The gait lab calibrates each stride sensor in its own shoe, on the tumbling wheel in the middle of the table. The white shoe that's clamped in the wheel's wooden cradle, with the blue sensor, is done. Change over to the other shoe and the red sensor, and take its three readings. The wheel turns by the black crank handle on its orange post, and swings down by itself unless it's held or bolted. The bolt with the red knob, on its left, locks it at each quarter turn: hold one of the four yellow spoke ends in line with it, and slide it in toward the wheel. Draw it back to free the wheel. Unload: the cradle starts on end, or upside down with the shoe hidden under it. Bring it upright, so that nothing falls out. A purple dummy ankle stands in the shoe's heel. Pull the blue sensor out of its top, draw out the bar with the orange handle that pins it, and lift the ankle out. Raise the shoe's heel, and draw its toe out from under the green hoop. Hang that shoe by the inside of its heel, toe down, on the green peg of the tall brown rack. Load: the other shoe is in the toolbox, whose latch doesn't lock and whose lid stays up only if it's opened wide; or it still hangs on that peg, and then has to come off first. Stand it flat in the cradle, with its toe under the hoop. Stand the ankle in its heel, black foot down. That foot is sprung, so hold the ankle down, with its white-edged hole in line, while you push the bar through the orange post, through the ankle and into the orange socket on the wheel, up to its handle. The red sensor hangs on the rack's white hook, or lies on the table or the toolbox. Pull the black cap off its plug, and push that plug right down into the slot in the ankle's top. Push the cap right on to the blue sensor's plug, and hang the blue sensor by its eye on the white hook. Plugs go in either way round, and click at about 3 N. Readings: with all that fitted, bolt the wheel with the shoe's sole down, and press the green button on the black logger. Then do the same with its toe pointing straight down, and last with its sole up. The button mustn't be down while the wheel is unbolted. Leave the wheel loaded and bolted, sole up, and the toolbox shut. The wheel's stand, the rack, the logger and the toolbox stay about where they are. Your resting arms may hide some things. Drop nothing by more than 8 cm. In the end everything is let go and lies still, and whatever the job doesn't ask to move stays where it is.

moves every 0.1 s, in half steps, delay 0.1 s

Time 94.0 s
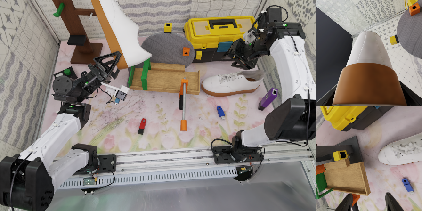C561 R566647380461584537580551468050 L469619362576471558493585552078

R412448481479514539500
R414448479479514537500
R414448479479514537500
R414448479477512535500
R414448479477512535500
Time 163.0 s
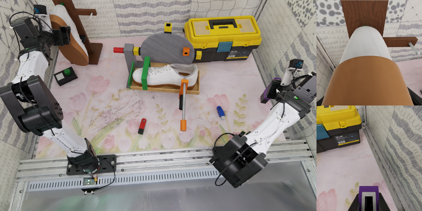C561 R614657361519556580597500477024 L394639421507531595600500492078

R436428505505466495490 L500500500502500502514
R427432505503464495490 L500500502502500502514
R420422506503460495490 L500500500502500502512
R440432504505468495490 L498492502
R440438504505468497490 L496492503505500503500
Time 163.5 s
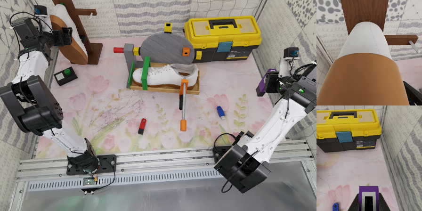C561 R603644362505555583600496496024 L395640420507532594600499492090

R432442506502466500490 L499492504
R420430508502462498490 L499492504505500503500
R416422511505460497490 L499492504
R418426509505460497490 L496492503
R426436507502464498490 L496492503
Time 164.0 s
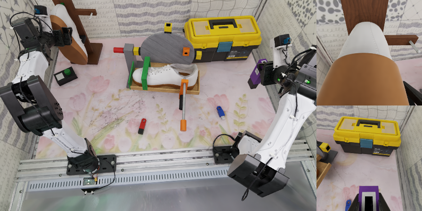C561 R591635364489555583599496516024 L394640420507532594600500492090

R426440507501466496490 L497486474
R426442507501466496490 L495480446
R432446506501470496490 L496474431
R435446509502470498490 L510470427502502498500
R433446510502468498490 L530480427
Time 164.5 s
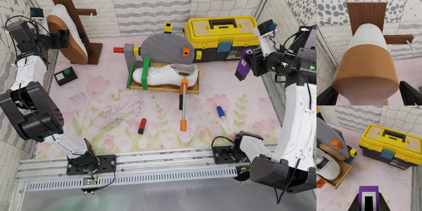C561 R575625367469556577591494541024 L394637415506530595600501494090

R440452508502472500490 L536502438493504493500
R442454508502472500490 L553514448489502488495
R444458505502472500490 L567518458489500486495
R438456505502470500490 L582526461488498482500
R457462499506478499490 L558522472489496486500
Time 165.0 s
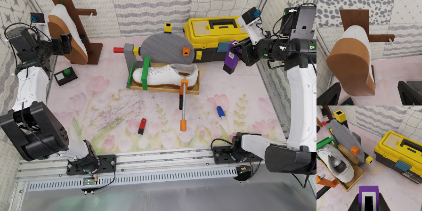C561 R562619371453559565579496561024 L403633403509528596600499491086

R457464499506476501490 L547520470489492484500
R455466499504474501490 L547522468487490484500
R442460504504466501490 L563528459486492480500
R453466499505472503490 L549520470489494484500
R452468495505470503490 L545522468487492484492
